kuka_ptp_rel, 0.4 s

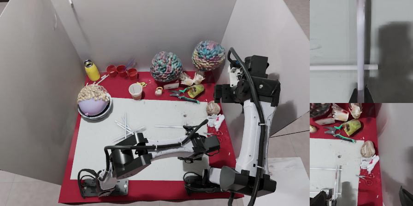R joints -14 78 100 -84 -5 -11, 281 -279 307, 48 -1 -88, -2 -100 0, 92. L joints -75 116 85 -55 -9 -70, 130 -143 37, 18 -3 -98, -8 -100 2, 7. Camera -96 5 931, 49 -1 -87, -3 -100 -1

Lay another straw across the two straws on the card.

L: PTP_REL {A1 -0.17, A2 0.20, A3 -0.89, A4 1.17, A5 -0.24, A6 -0.16}
L: GRIP(2.0)
